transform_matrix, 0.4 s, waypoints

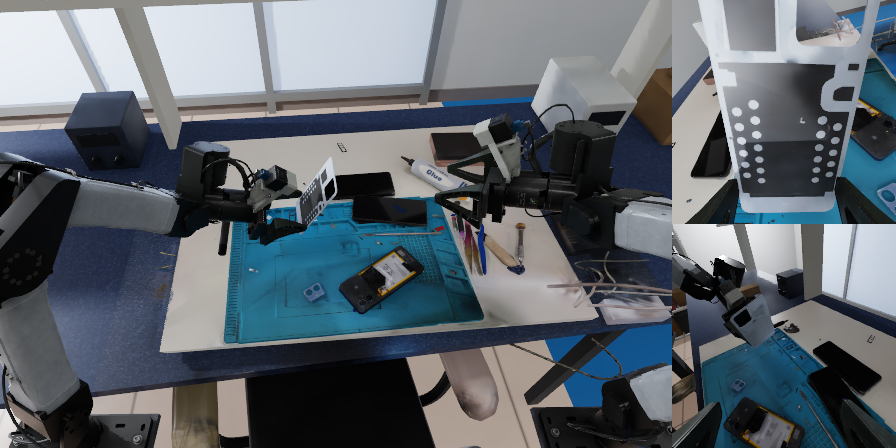R 324 -170 231, 39 89 -25, 89 -43 -14, 87. L 362 82 123, 21 -90 -38, -97 -14 -22, 70. Camera -157 19 710, 64 -1 -77, -1 -100 0
right matrix: 0.232 0.893 0.386 0.324 0.167 -0.428 0.888 -0.170 0.958 -0.141 -0.249 0.231; gripper: 0.087
left matrix: -0.147 -0.966 0.212 0.362 -0.410 -0.136 -0.902 0.082 0.900 -0.220 -0.376 0.123; gripper: 0.070

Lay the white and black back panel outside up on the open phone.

right matrix: 0.132 0.974 0.183 0.322 0.092 -0.196 0.976 -0.112 0.987 -0.112 -0.115 0.208; gripper: 0.086
left matrix: -0.026 -0.999 0.048 0.338 -0.173 -0.042 -0.984 0.072 0.985 -0.034 -0.172 0.111; gripper: 0.059
